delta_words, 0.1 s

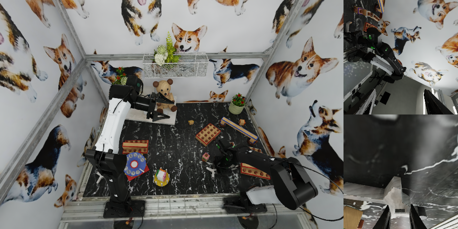R 254 866 313, -25 97 -4, 17 1 -98, 26. L -13 465 430, 96 26 -7, 26 -90 34, 67. Camera 884, 0 76 65, 100 0 0

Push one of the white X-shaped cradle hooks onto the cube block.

R up 25 near 1 tipnear 1 close 26 L right 0 open 1
